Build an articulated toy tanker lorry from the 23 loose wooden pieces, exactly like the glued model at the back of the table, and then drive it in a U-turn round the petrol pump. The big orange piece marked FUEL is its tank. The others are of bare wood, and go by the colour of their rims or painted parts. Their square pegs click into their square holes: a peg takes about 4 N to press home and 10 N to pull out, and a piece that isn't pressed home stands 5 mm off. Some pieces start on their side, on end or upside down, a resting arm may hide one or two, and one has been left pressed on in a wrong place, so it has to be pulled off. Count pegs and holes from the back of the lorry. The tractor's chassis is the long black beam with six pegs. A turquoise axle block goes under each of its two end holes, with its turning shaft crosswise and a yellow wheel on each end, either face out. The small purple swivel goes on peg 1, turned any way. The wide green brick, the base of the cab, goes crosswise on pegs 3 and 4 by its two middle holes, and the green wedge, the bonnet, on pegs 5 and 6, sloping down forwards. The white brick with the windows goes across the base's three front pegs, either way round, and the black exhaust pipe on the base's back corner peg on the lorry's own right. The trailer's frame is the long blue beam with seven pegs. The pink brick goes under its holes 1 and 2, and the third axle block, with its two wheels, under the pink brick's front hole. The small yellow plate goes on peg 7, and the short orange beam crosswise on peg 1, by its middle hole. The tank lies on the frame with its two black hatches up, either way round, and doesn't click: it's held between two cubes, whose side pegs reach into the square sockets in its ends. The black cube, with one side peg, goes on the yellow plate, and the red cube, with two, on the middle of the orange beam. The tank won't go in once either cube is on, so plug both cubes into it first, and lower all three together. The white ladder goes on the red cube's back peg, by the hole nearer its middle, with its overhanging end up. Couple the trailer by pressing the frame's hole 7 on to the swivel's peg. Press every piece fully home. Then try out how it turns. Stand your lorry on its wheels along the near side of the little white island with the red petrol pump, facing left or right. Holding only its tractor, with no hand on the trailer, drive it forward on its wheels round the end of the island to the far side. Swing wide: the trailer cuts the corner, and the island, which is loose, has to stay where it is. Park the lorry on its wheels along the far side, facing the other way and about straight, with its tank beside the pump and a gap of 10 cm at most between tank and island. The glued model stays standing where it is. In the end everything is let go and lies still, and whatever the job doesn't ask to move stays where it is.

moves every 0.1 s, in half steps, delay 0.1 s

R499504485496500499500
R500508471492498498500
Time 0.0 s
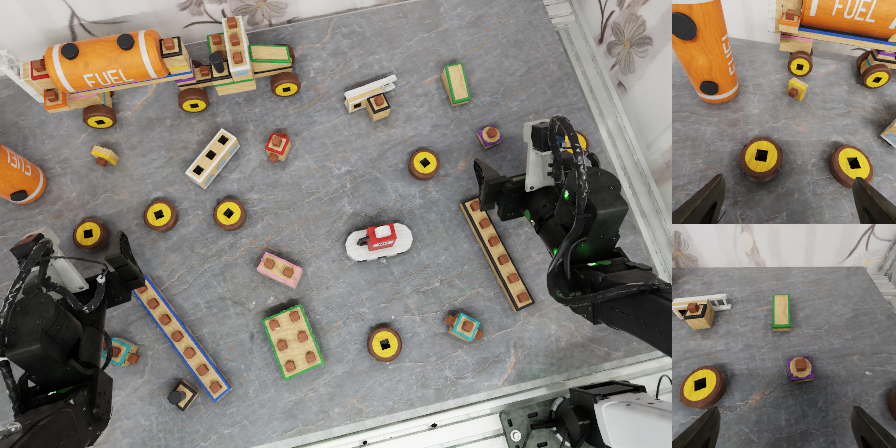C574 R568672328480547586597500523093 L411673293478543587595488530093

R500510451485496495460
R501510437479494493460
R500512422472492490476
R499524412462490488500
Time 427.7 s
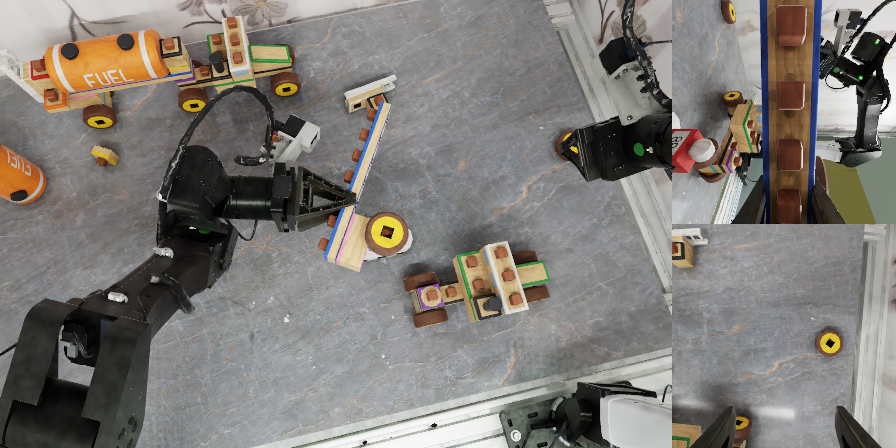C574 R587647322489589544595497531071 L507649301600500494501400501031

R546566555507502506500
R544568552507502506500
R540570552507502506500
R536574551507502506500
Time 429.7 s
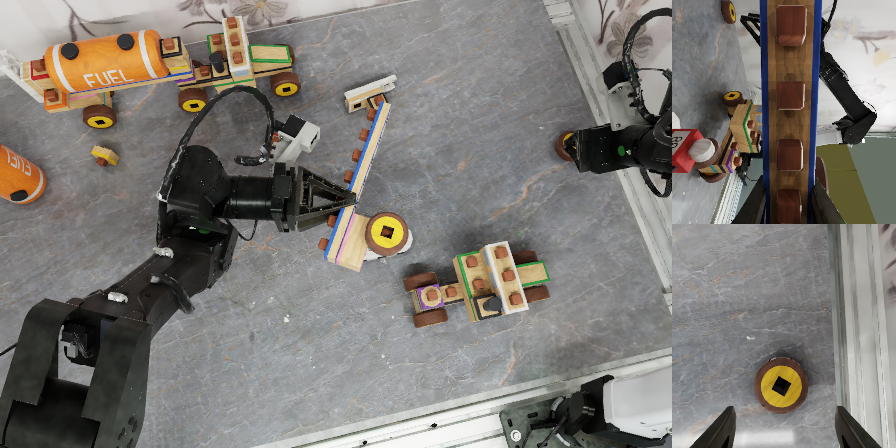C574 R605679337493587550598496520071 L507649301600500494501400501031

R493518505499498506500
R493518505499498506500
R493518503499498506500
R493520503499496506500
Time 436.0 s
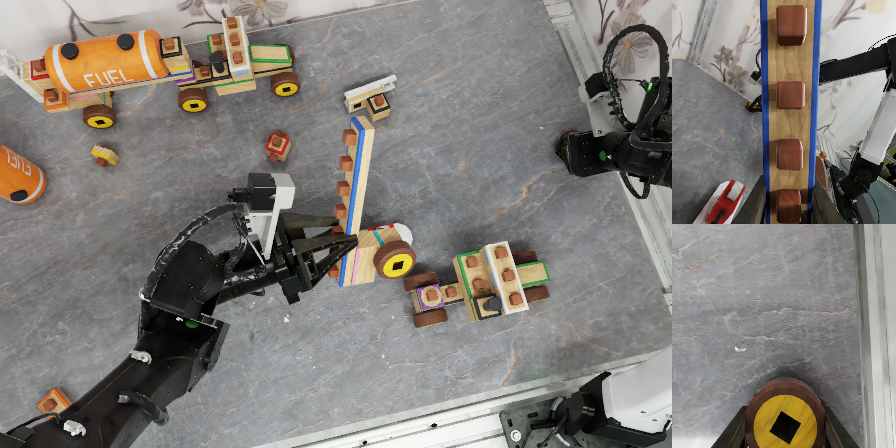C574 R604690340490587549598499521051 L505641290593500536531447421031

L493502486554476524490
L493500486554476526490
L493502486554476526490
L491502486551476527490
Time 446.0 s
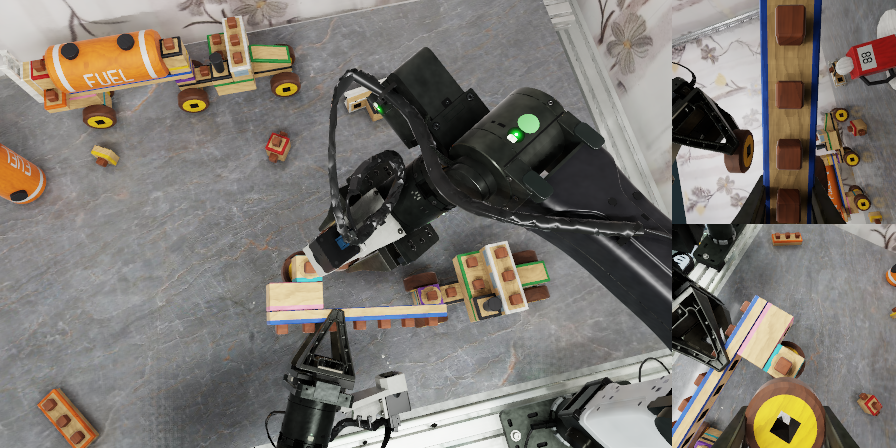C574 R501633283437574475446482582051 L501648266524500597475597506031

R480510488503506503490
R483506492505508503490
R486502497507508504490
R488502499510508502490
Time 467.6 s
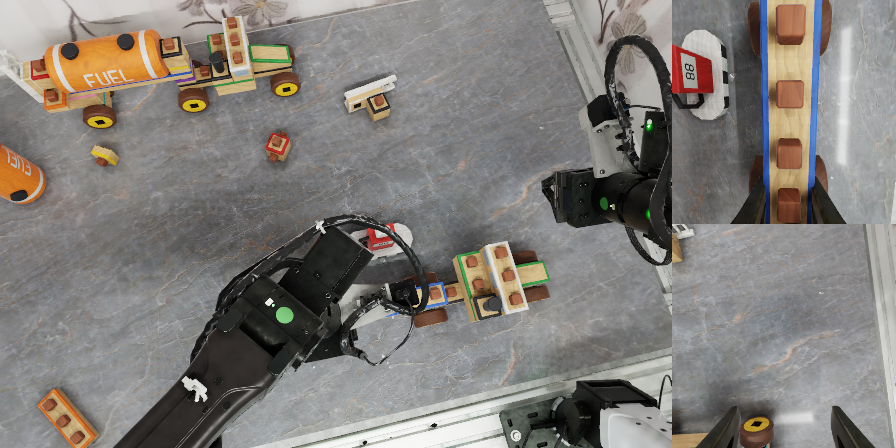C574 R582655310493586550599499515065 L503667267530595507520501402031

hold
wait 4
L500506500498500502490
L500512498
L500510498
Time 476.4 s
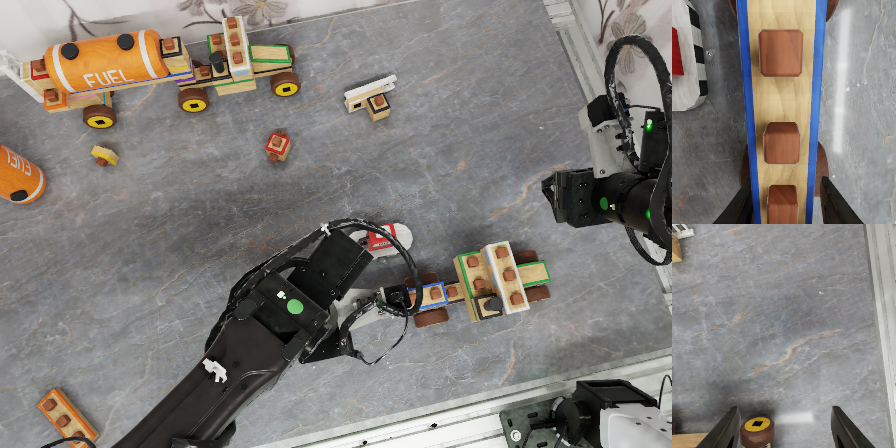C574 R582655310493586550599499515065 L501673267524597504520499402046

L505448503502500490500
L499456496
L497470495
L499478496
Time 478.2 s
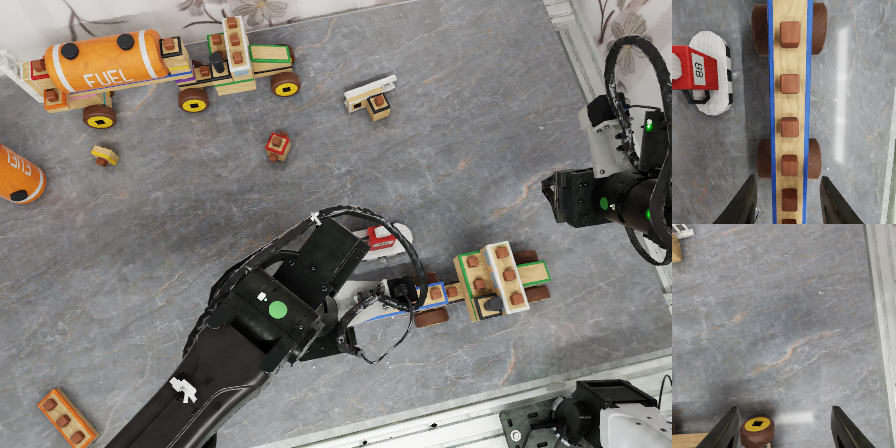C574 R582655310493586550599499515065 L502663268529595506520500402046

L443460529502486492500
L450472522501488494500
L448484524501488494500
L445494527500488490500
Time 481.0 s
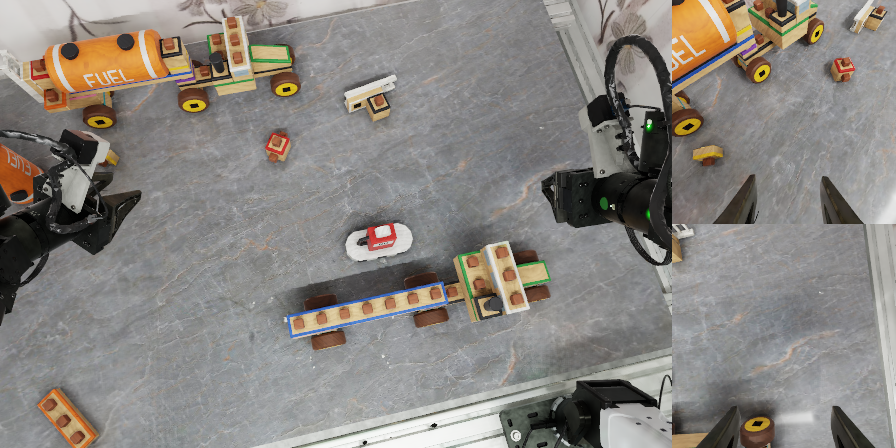C574 R582655310493586550599499515065 L427659312540565565585501447046

L434546549513482488500
L447540538510484490500
L448540540510486492500
L447536546514486493500
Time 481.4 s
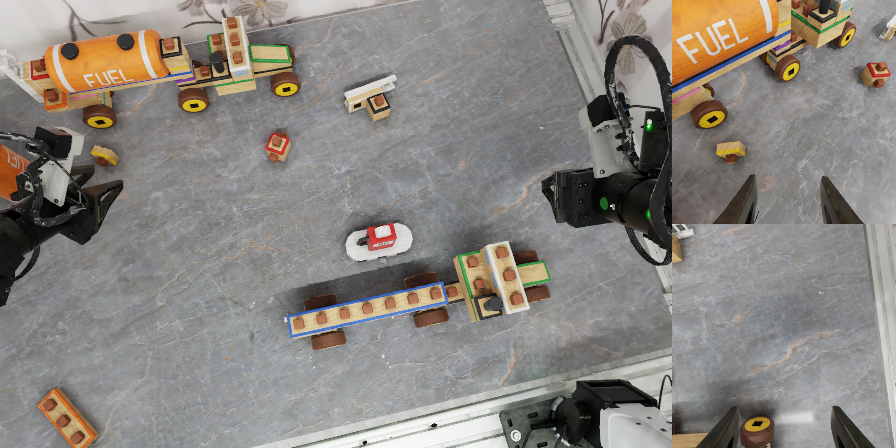C574 R582655310493586550599499515065 L417664317537560571589499455046

L440542551514486493500
L436548550514486493500
L444542549515488495500
L455536546515490497500
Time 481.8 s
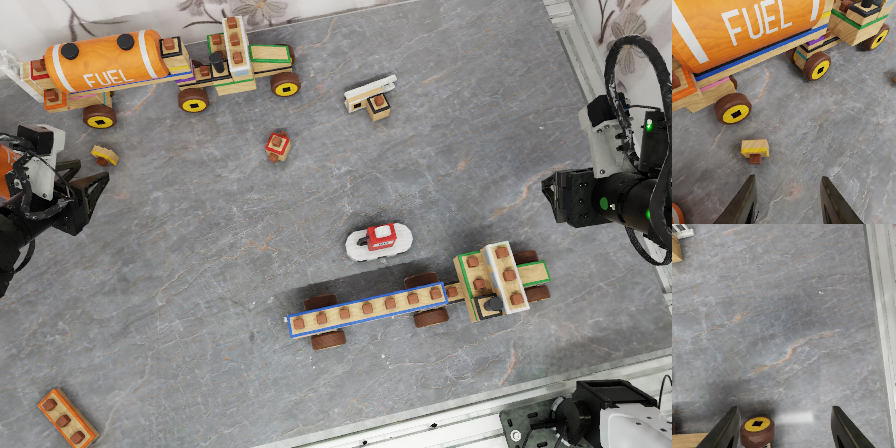C574 R582655310493586550599499515065 L408670322533556576592498461046

L472524535513494499500
L481524531511494498500
L486526528509494498500
L486534526509496498500
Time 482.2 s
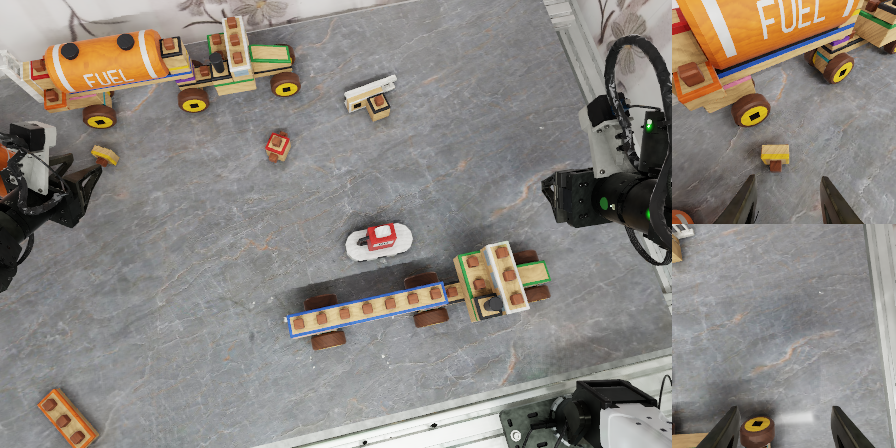C574 R582655310493586550599499515065 L404673326531553579593500464046

L487538522505496497500
L490532518505496497500
L492526519504496499500
L494526519
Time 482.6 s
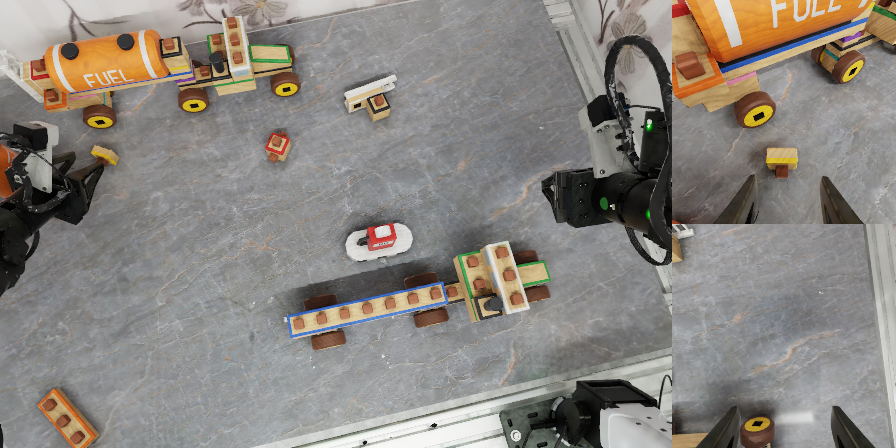C574 R582655310493586550599499515065 L403676328530551580594499465046

L498530520
L500534518
L501532515
L501526513
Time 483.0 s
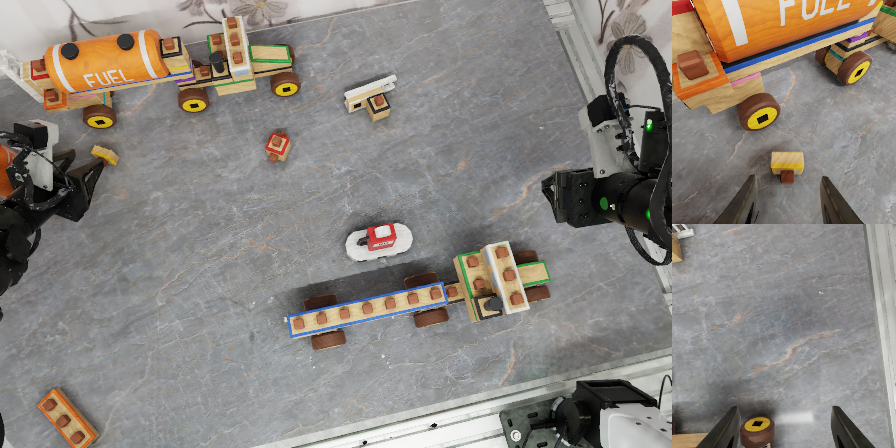C574 R582655310493586550599499515065 L402678330530550581594500466046

L500522510
L500520510
L500522508
L502522509
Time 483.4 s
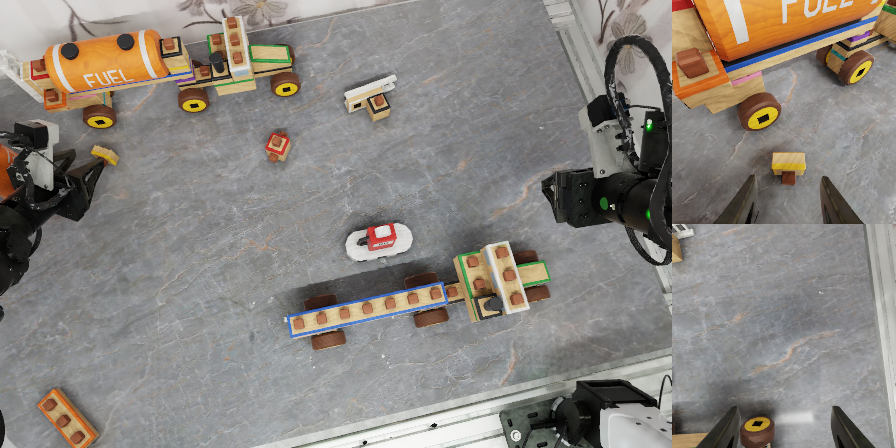C574 R582655310493586550599499515065 L402678330529550581594500466046

L501520506
L501514504
L502504502
hold
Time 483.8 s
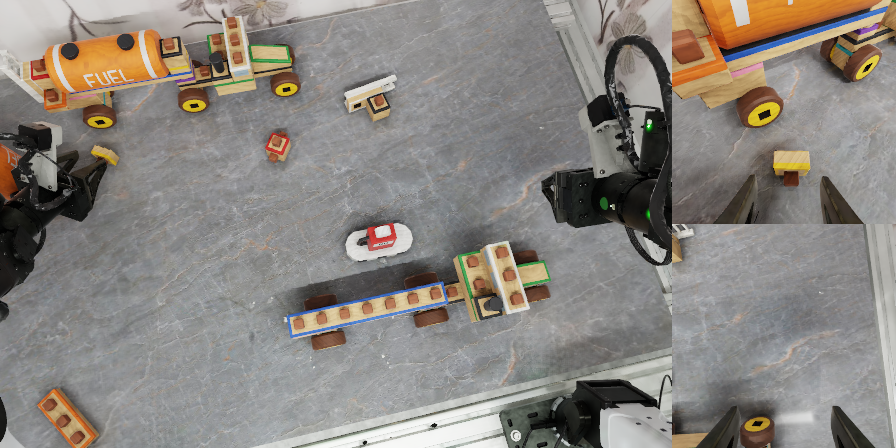C574 R582655310493586550599499515065 L402681331529550582594499467046

hold
hold
hold
L502502498
L502502498
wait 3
L503514505
L506522510
L508526512
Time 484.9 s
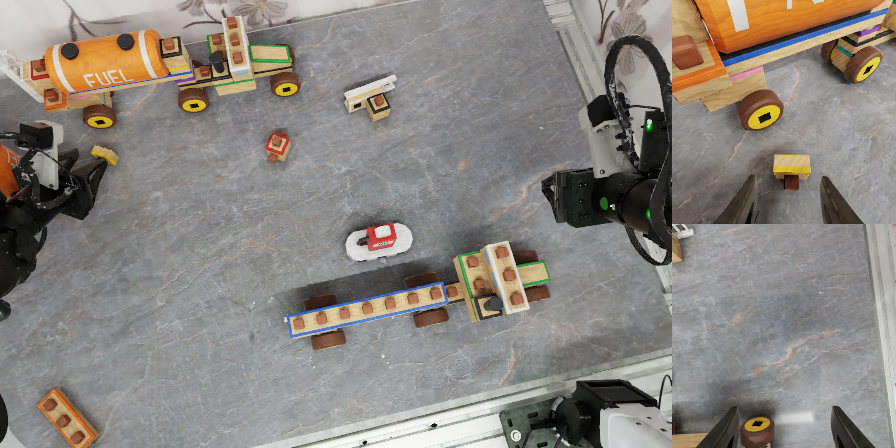C574 R582655310493586550599499515065 L402681331528550582594500467046

L505522515
L500510518
L497504522506498501500
L497504522506498501500
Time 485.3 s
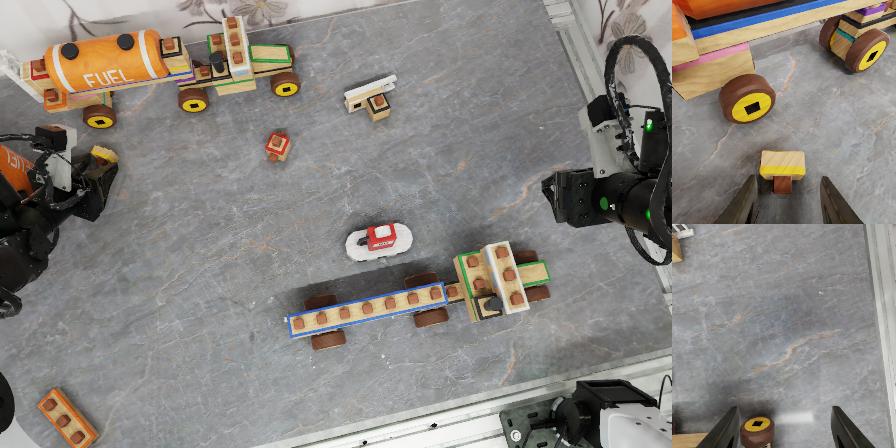C574 R582655310493586550599499515065 L404686332529552581594498467046

L498506520
L498508518
L497502516
L497498514
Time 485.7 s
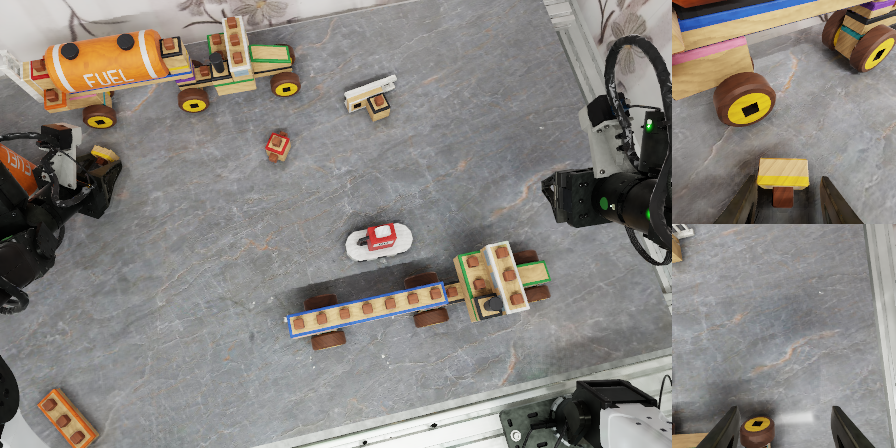C574 R582655310493586550599499515065 L405688334529551581594498467046

L496494511
L496492511
L496492509
L496494509
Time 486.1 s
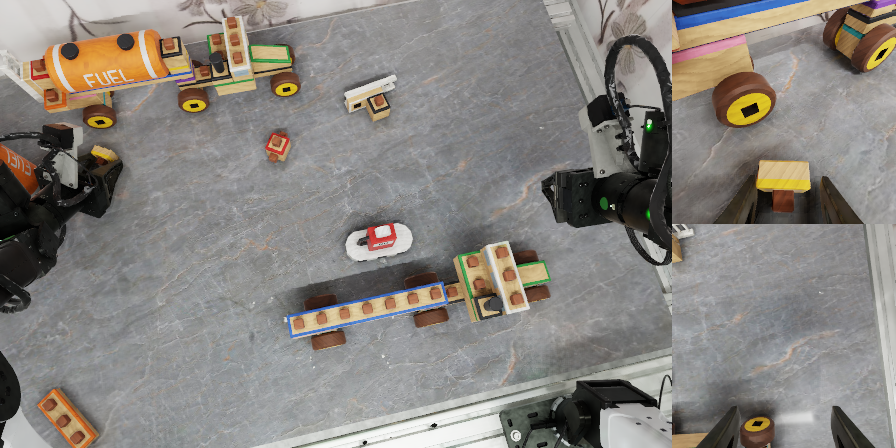C574 R582655310493586550599499515065 L405689334529551581595498467046

L496496507
L497498503
hold
L500500500500500500460
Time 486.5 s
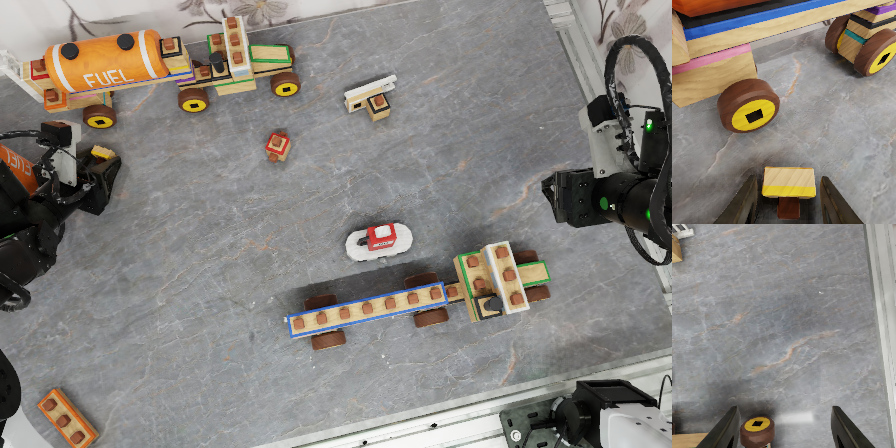C574 R582655310493586550599499515065 L404688335528550582595499468046

L500500500500500500460
L500500500500500500470
L500500500500500500470
L500500500500500500470
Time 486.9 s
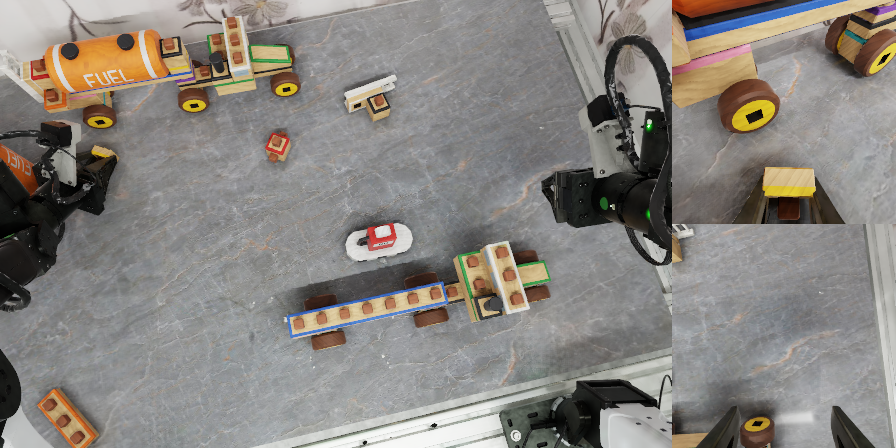C574 R582655310493586550599499515065 L404688335528550582595499468030

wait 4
L500482500
L500466500
L525450487498506508490
L551436474497512514490
L575432463496518520490
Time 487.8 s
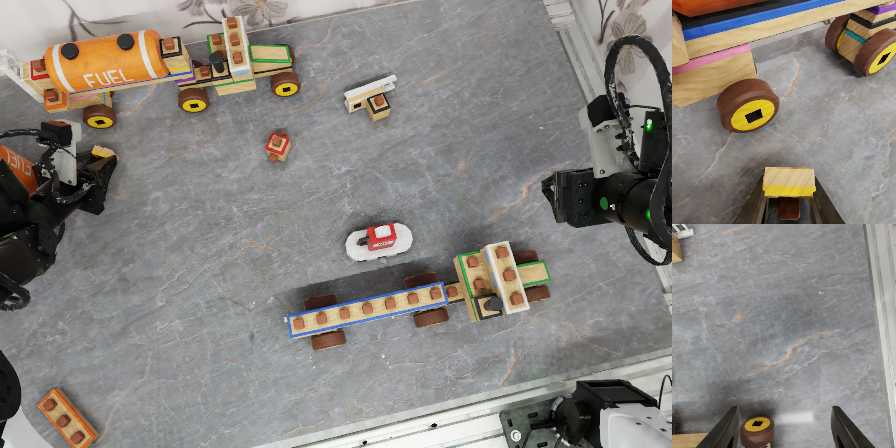C574 R582655310493586550599499515065 L405687335529551581594500467030

L587440455495522523490
L585460449493522525490
L555482454492514519490
L553488452491516521490
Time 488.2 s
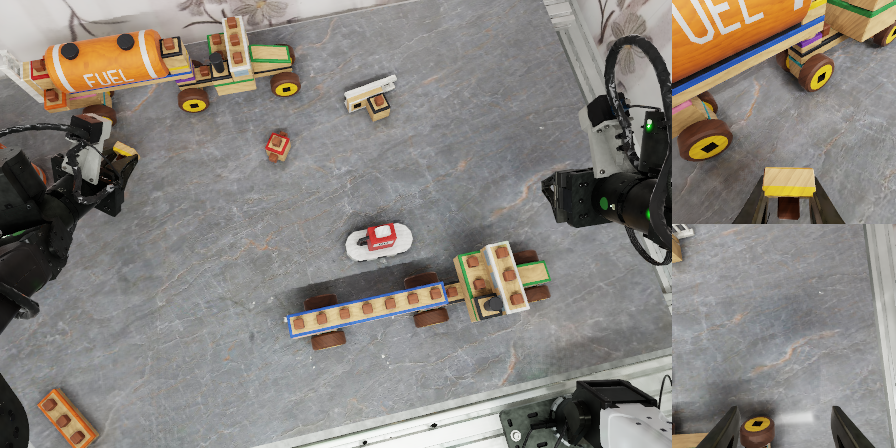C574 R582655310493586550599499515065 L419678331532554578590509457030

L558486451491518525490
L562480450492520527490
L573472448493526531490
L575474447493528533490
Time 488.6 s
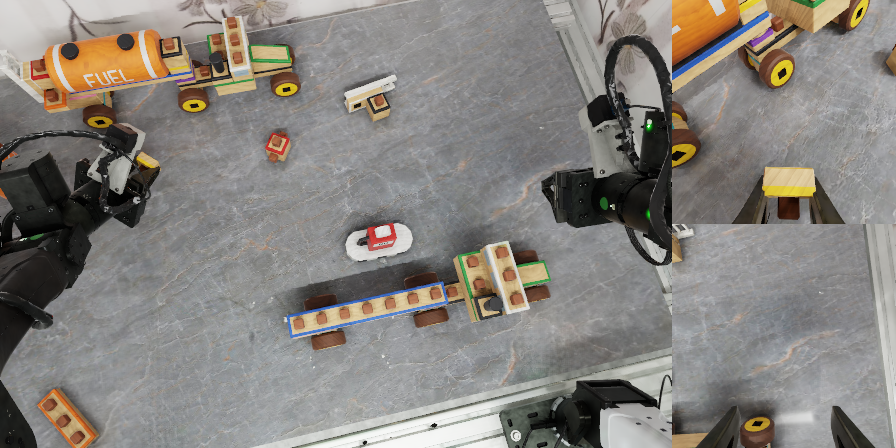C574 R582655310493586550599499515065 L429677327533560573584516448030

L554484448492522529490
L557488445491524531490
L560490441491528533490
L544492448492522527490
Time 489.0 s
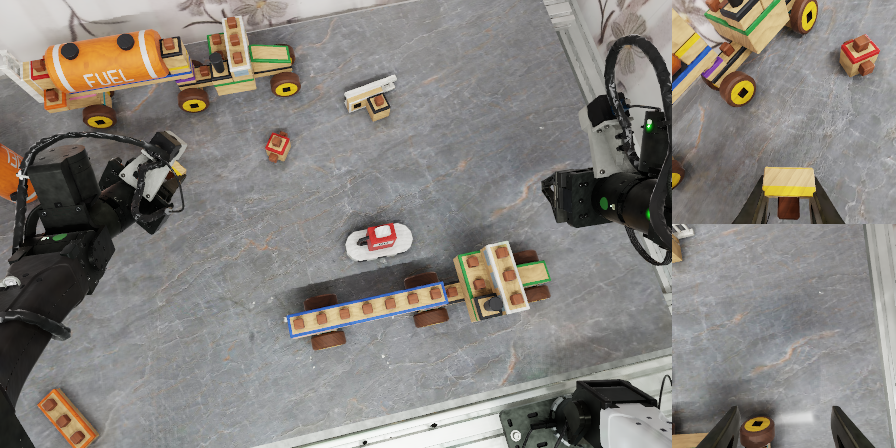C574 R582655310493586550599499515065 L440674322533566567573527437030

L550488447492526529490
L551488445493528533490
L558486441492534537490
L566480441494538540490
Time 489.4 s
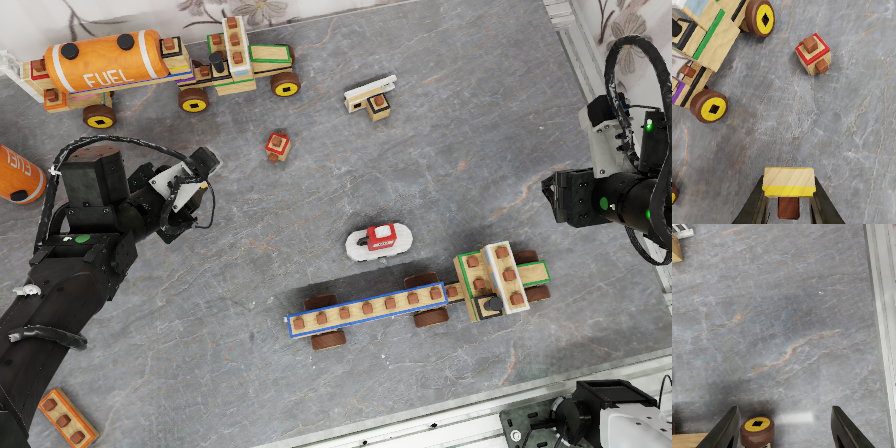C574 R582655310493586550599499515065 L449673317533572561560534427030

L564476442496538540490
L558470447497538540490
L553466452499538541490
L551466454499540541490
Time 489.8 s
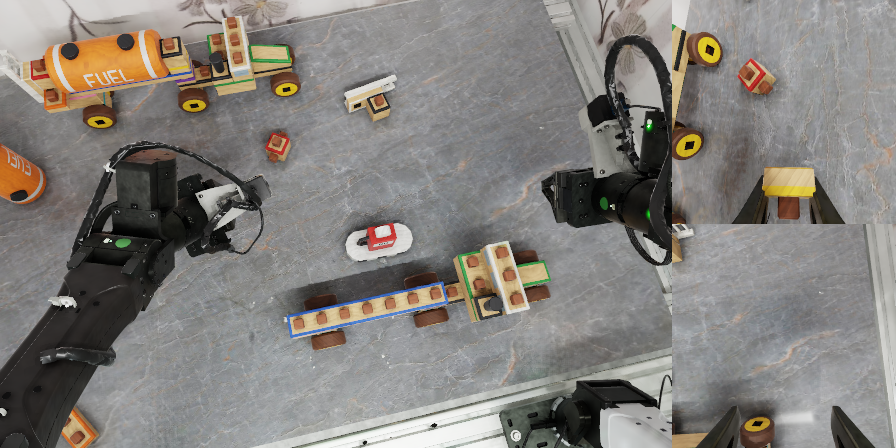C574 R582655310493586550599499515065 L462673311530580552536541416030

L549468453499540541490
L547470451499540541490
L546468448499540541490
L543468450499540541490
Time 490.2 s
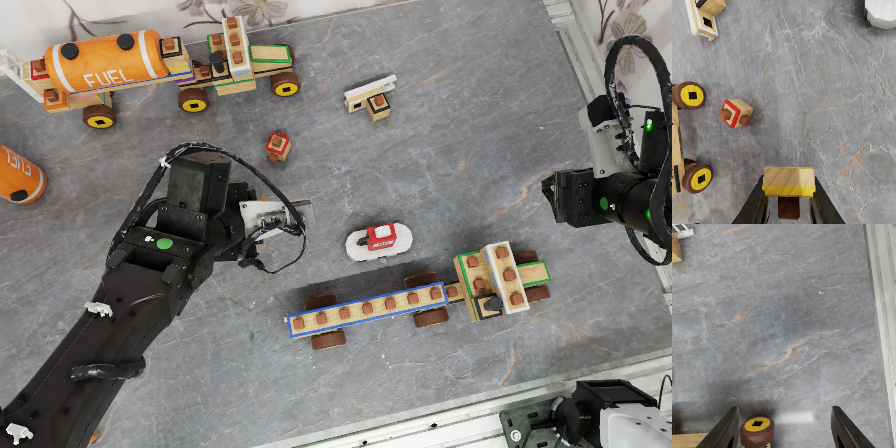C574 R582655310493586550599499515065 L474670306526585547509546412030

L541466452502540539490
L541468452502540539490
L540474449500540539490
L539476451499540541490
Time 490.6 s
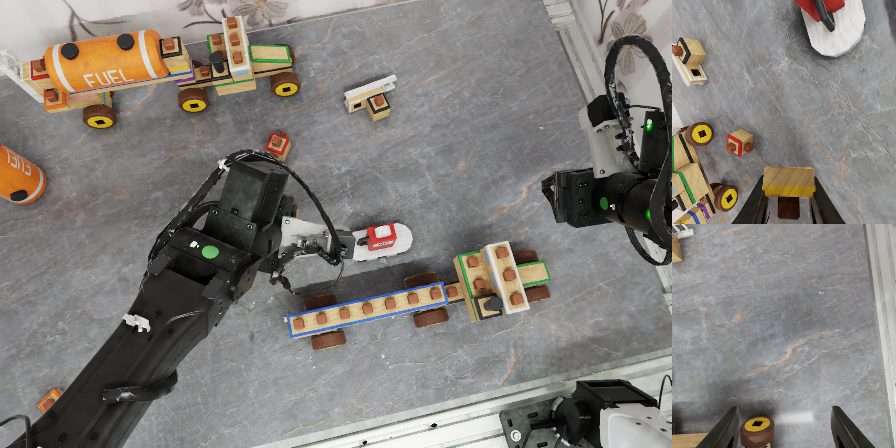C574 R582655310493586550599499515065 L485666301521587544482547414030

L539478451499540541490
L539486453499540543490
L537496451497540544490
L535498450496540546490
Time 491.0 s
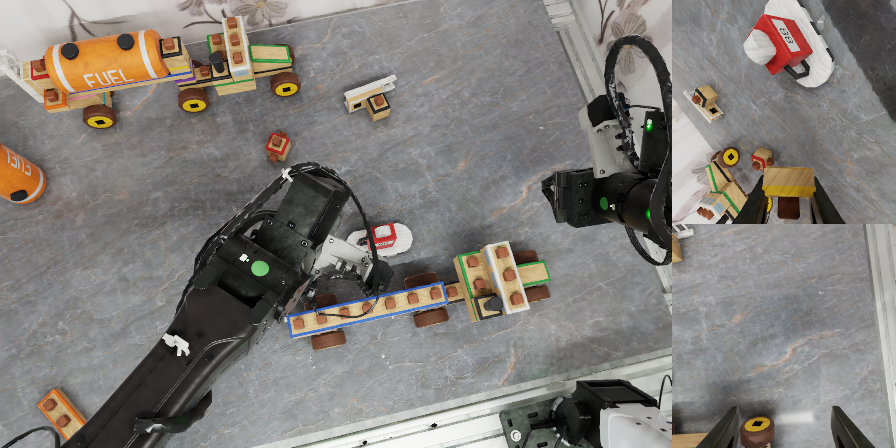C574 R582655310493586550599499515065 L496661296516588544457546423030

L533496450497540544490
L535492450499540545490
L535490450499540545490
L538490449501540545490
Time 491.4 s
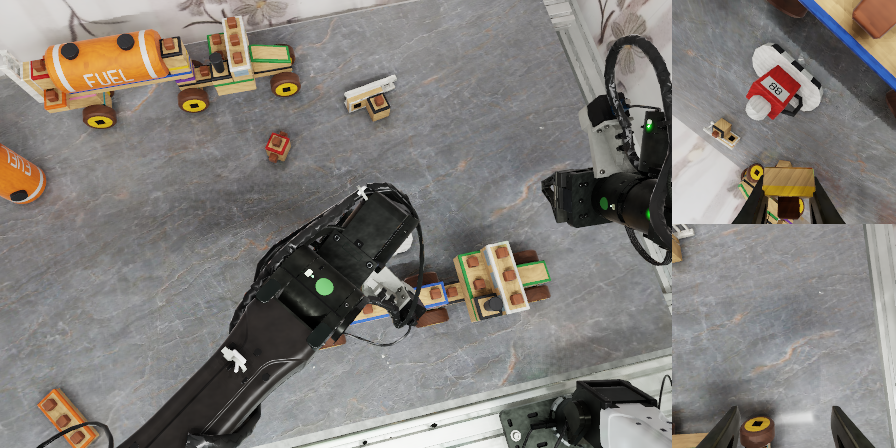C574 R582655310493586550599499515065 L508659291510589544434539436030

L540490449500540547490
L540490447500540547490
L542490450502540547490
L538490449502538547490
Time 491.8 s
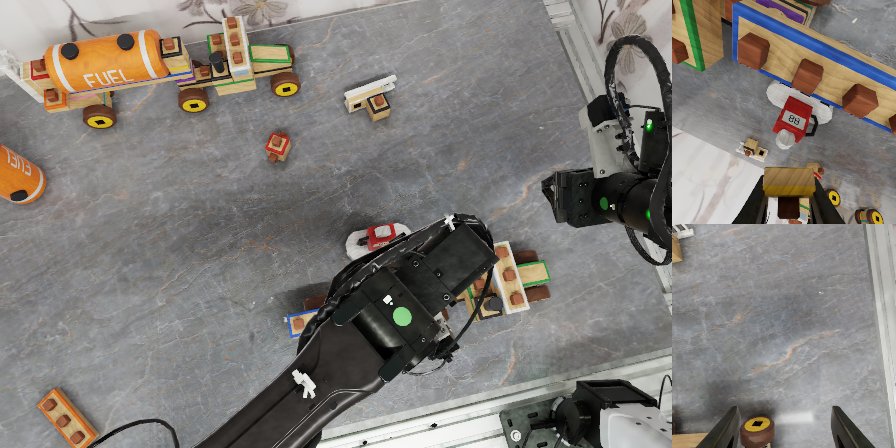C574 R582655310493586550599499515065 L521656285506589546417530453030

L510496461500526539490
L503498466499520535490
L499500467499518535490
L504498472500516531490
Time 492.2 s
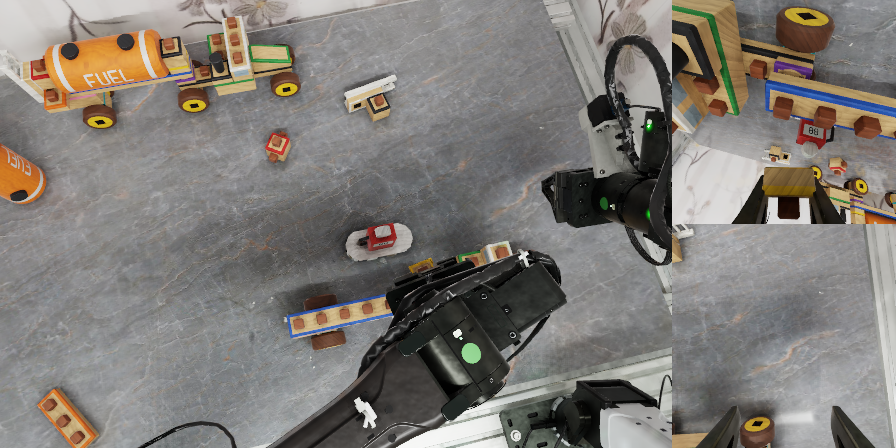C574 R582655310493586550599499515065 L531654279502588548408520468030

L504506470498516528490
L498512469496514528490
L492514478496512526490
L487514483499510524490
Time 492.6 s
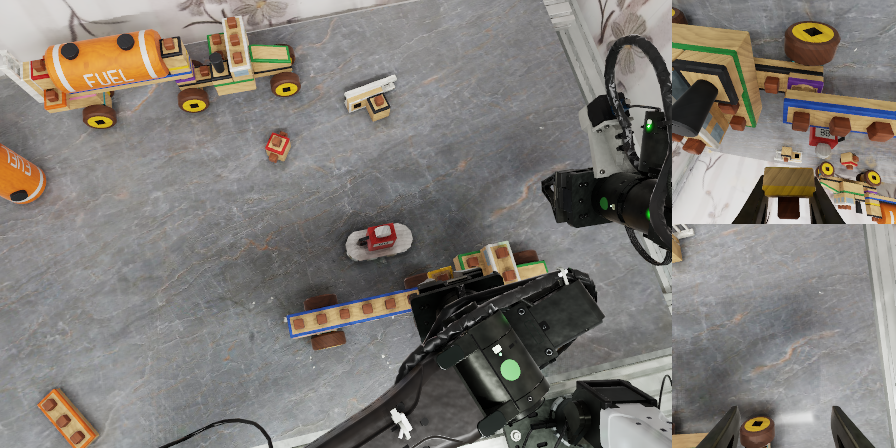C574 R582655310493586550599499515065 L536654276500587550404514475030

L483510484498506520490
L478512487498504518490
L477516491497504516490
L477520493497502516490
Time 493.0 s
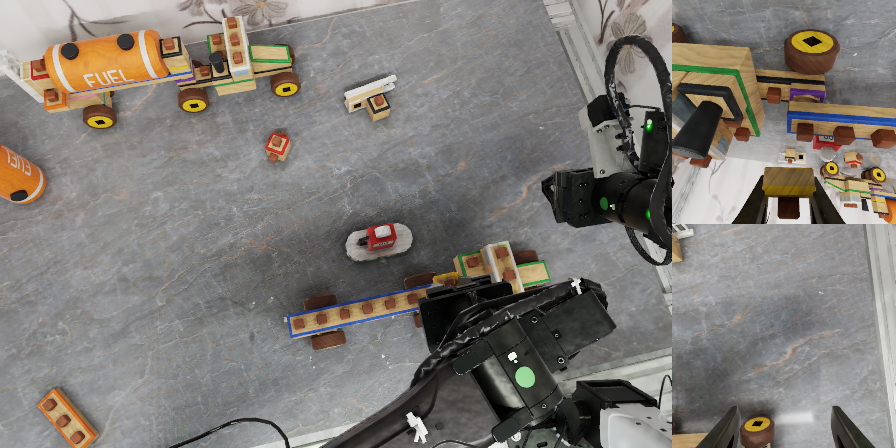C574 R582655310493586550599499515065 L538656275499587550403511478030

L477526493497502516490
L475526493497502516490
L475524493497502516490
L475518493497502514490
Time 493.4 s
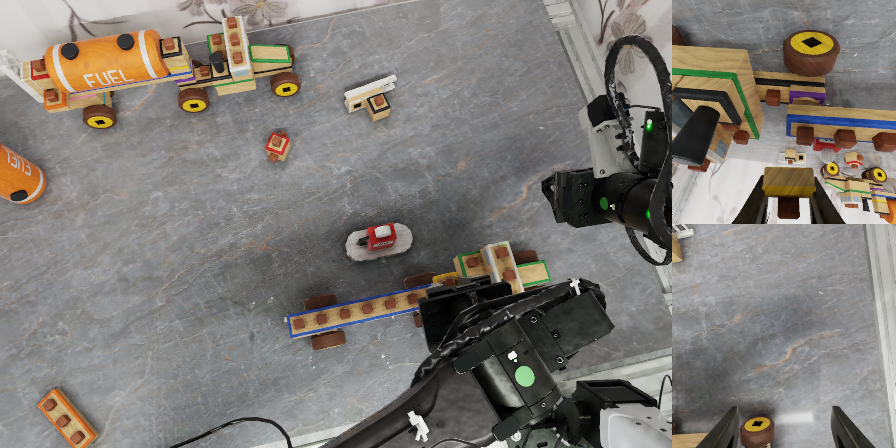C574 R582655310493586550599499515065 L538657275498586550403510478030

L477514491497502514490
L475514491497502514490
L475512491497502514490
L477510491497502512490
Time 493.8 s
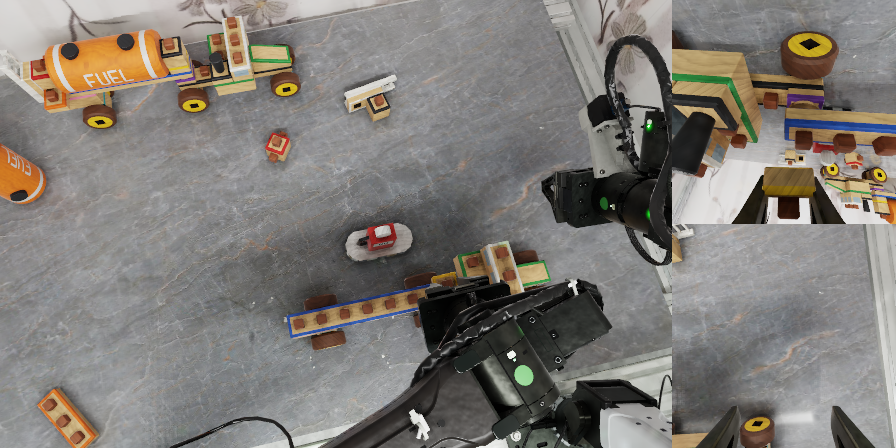C574 R582655310493586550599499515065 L537658275497586550403509479030

L483502492498500508490
L489496496
L495492497
L496492499
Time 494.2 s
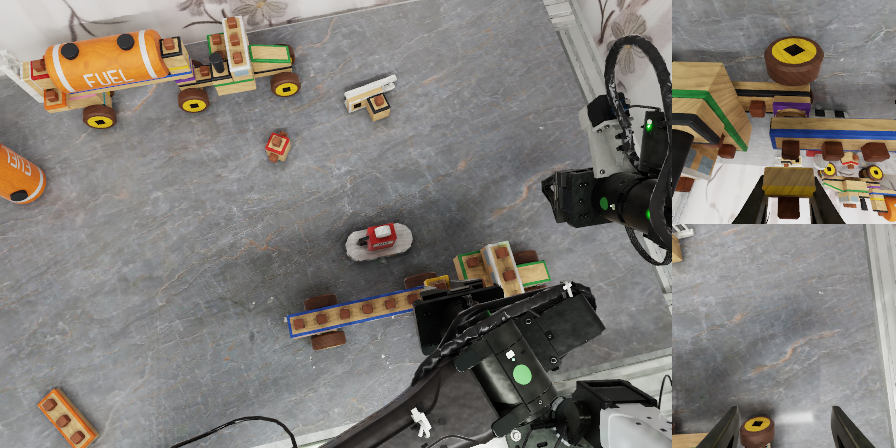C574 R582655310493586550599499515065 L536660274494587550402505479030

L500492500
L502492500
L502492500
L502492500
L502492500
L502492500
L502492500
L502492500
L502494500
L502498500
L502504498501500496490
L502510498
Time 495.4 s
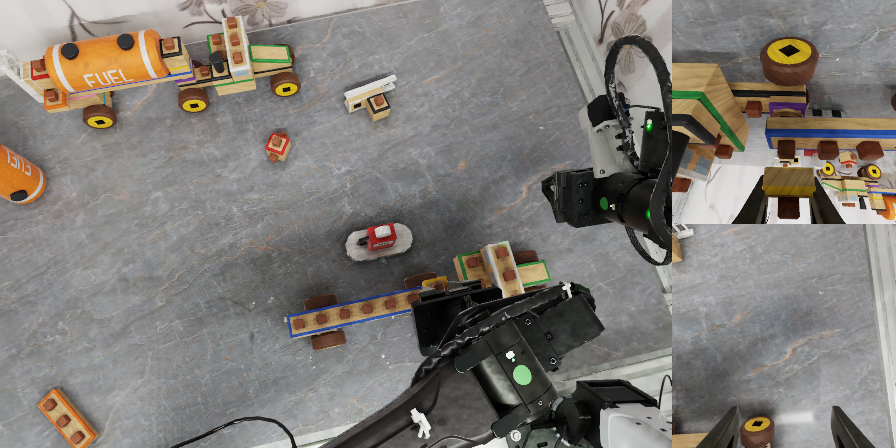C574 R582655310493586550599499515065 L535660274493587549402504479030

L502514498501500496490
L504512501
L504510501
L506504501
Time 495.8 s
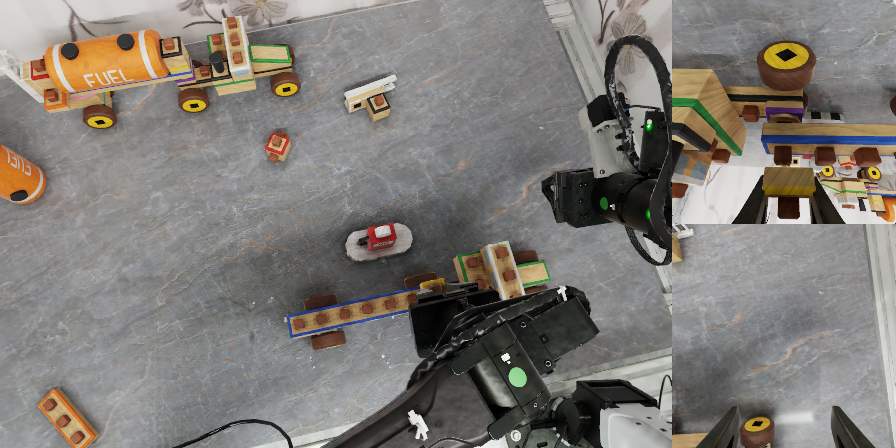C574 R582655310493586550599499515065 L535661274494587549402505479030

L506502501
L504504501
L502504500
L502504500
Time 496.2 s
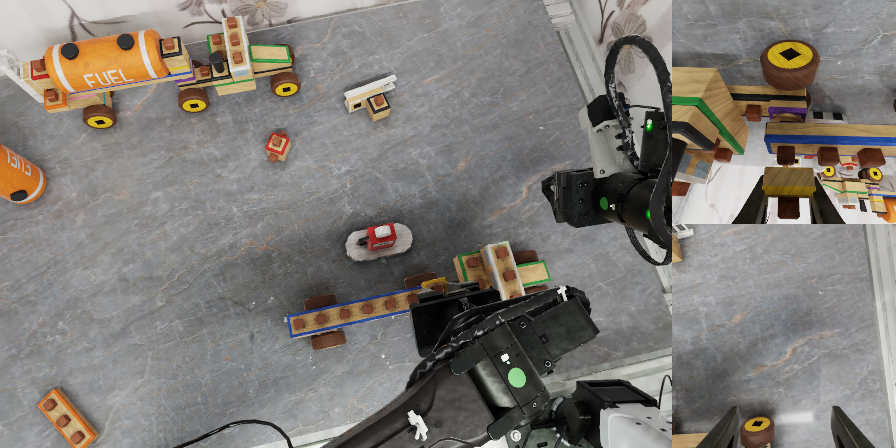C574 R582655310493586550599499515065 L535661274494586550402506479030

hold
hold
hold
hold
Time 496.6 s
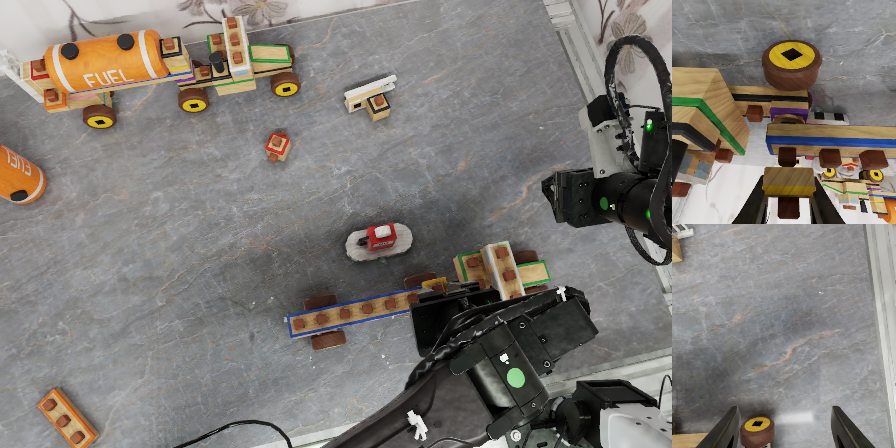C574 R582655310493586550599499515065 L535661274495586550402506479030

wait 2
L500502498
L500504498
L500506498
L500506498
L502506500
L502506500
L502508500500500502490
L502512500
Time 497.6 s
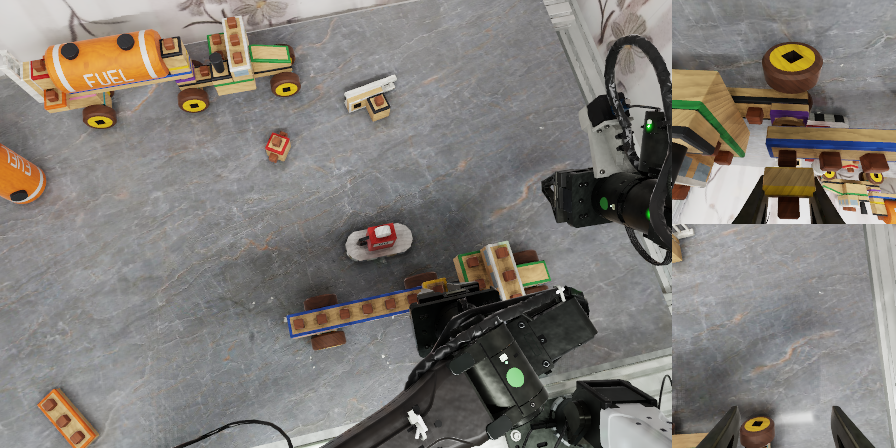C574 R582655310493586550599499515065 L535662274495587550402506479030

L502514500
L502514500
L502514500
L500514500
L500514500
L500514500
L500512500
L500512500
L500512500
L500512500
L500512500
L500510500
L500508500
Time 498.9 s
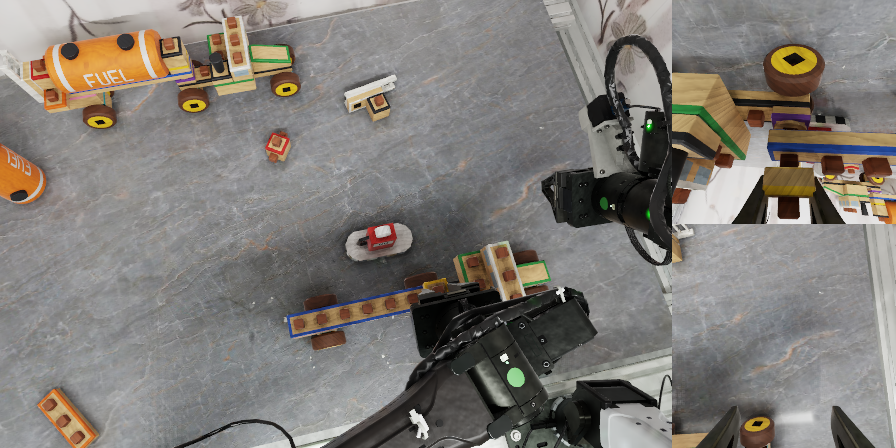C574 R582655310493586550599499515065 L536663274495587550402506479030

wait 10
L495516495495500503490
L492534488490502506490
L489550483486502509490
L486564479483502511490
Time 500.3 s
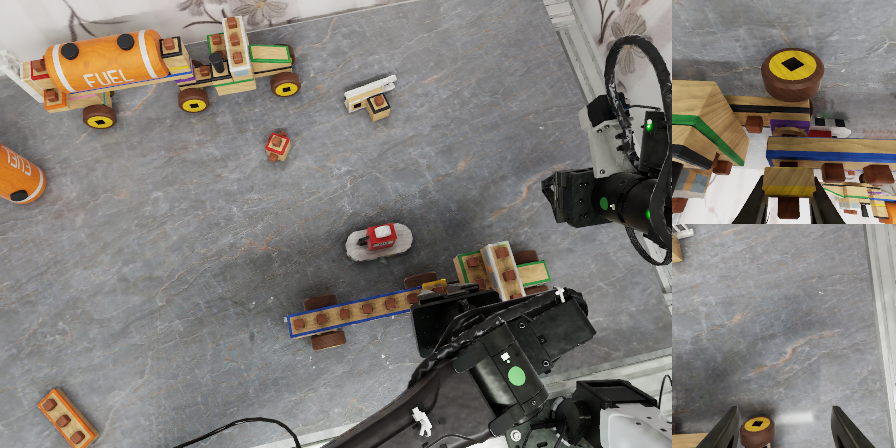C574 R582655310493586550599499515065 L536664274494587550402505479030

L485570476481502512490
L485576472481502512490
L487568473481502510490
L487566475479502510490
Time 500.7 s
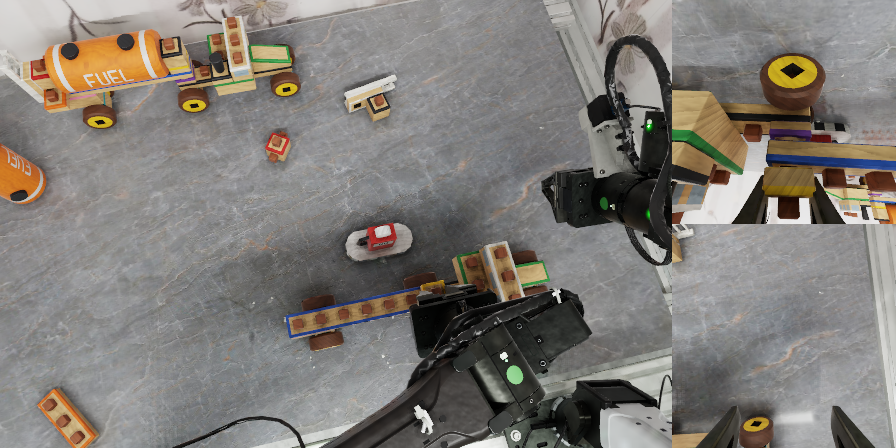C574 R582655310493586550599499515065 L536666274493586550402505479030

L492546482485500505490
L498524489492500500490
L503510495494500499490
L504498501499500496490
hold
hold
L503500497
L505500497
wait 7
L496518491493502503490
L492536482487502505490
L485552474481502510490
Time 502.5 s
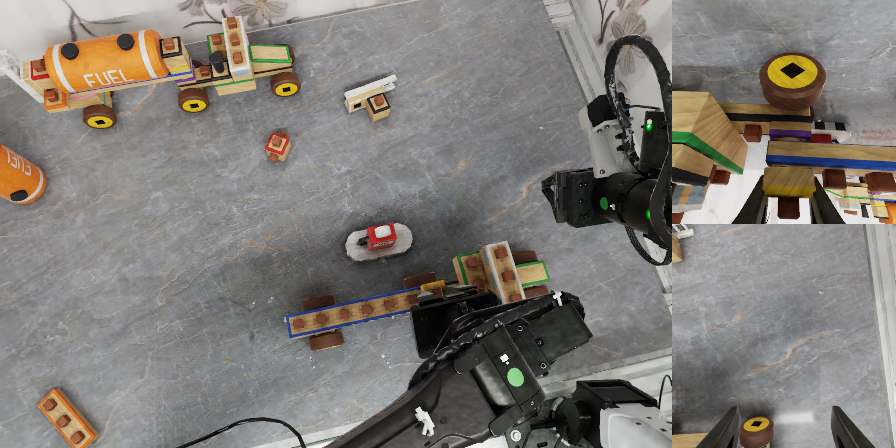C574 R582655310493586550599499515065 L536666274493586551402505479030

L480568467477502513490
L477578462474502517490
L474590458471502520490
L476588460471502520490
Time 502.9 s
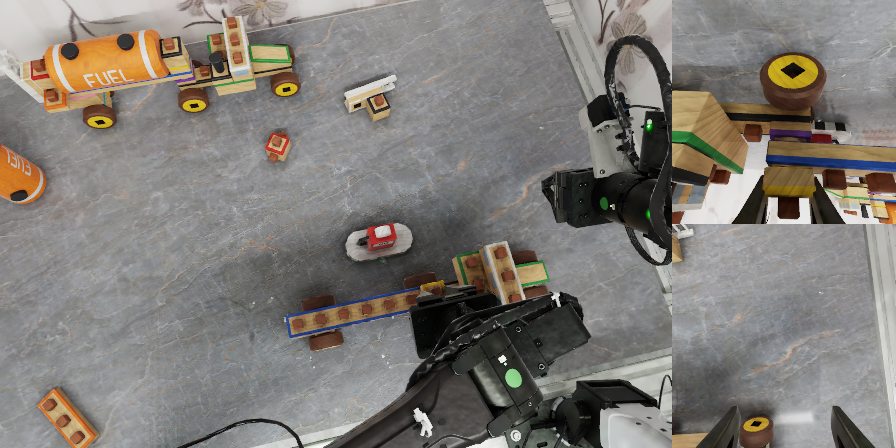C574 R582655310493586550599499515065 L536666274494586551402505479030

L478588460471502518490
L485560474481502512490
L493532486488500508490
L497516493495500503490
L502498500500500500490
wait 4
L494518490493500505490
L488536481488500510490
L483552474483502513490
L479568467478502516490
L475578464474502517490
L472590459471502518490
L474588460471502518490
L474588460471502518490
L484560472481500512490
L491532486490500506490
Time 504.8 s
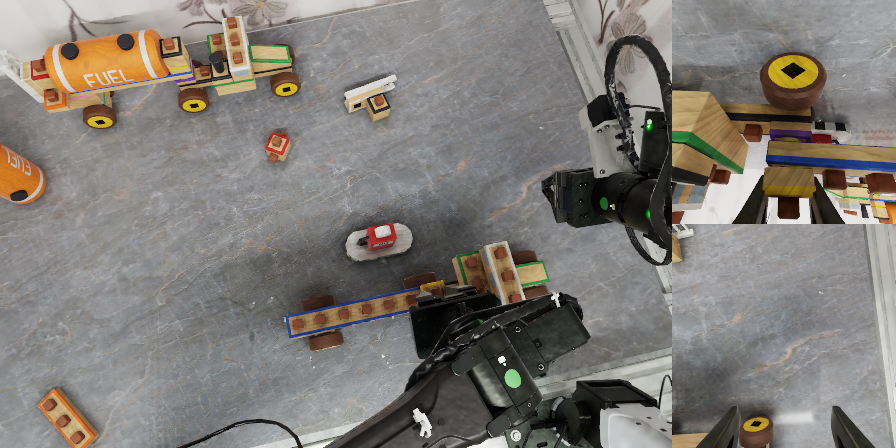C574 R582655310493586550599499515065 L536666274494586551402505479030

L497516493495500503490
L502498502500500498490
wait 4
L500500498500500500514
L500500500500500500507
L500500500500500500506
L495498503
L493496505505498505500
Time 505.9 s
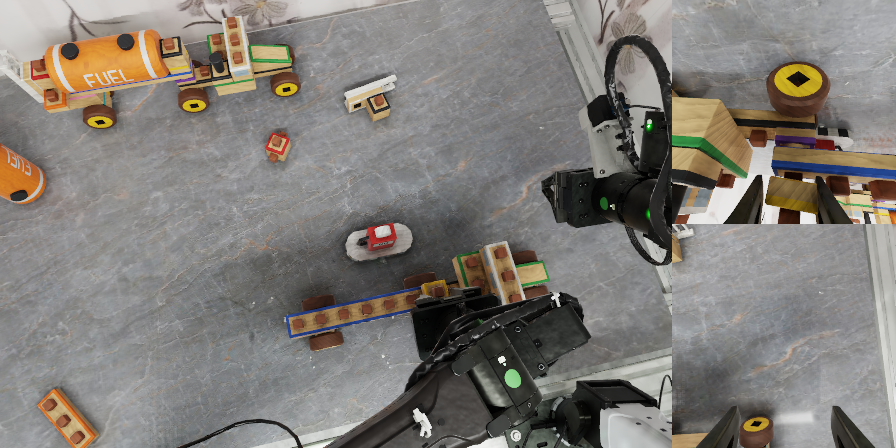C574 R582655310493586550599499515065 L537667273496587549402507480037

L492496507505498505500
L492496507505498505500
L493490503503500505500
L494482499
L497470495
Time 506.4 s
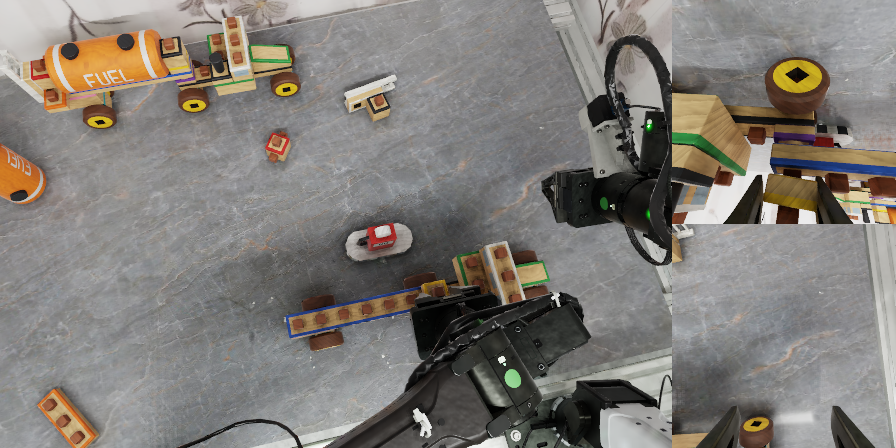C574 R582655310493586550599499515065 L536666273495587550402507479037

L500458492
L502452492
L501454488
L501466488
